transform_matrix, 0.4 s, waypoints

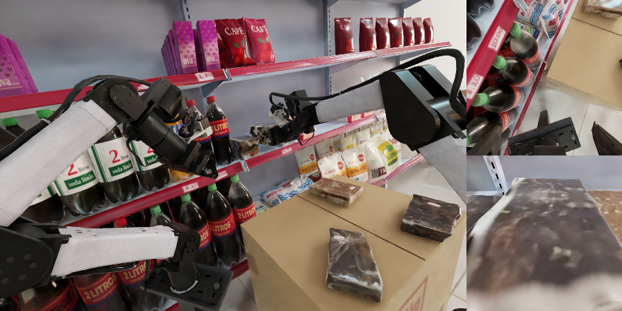R 490 140 627, 59 69 -43, 75 -66 -2, 72. L 120 263 657, 55 -17 -82, -30 -95 0, 92. Camera -252 -8 827, 87 40 -30, 36 -92 -18
right matrix: 0.297 0.751 0.590 0.490 0.307 -0.660 0.686 0.140 0.904 -0.022 -0.426 0.627; gripper: 0.072
left matrix: 0.781 -0.300 0.547 0.120 -0.246 -0.954 -0.172 0.263 0.574 0.000 -0.819 0.657; gripper: 0.092

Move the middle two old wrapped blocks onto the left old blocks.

right matrix: 0.201 0.757 0.622 0.483 0.226 -0.654 0.722 0.131 0.953 -0.004 -0.302 0.701; gripper: 0.032
left matrix: 0.781 -0.298 0.549 0.120 -0.245 -0.955 -0.170 0.263 0.575 -0.001 -0.818 0.656
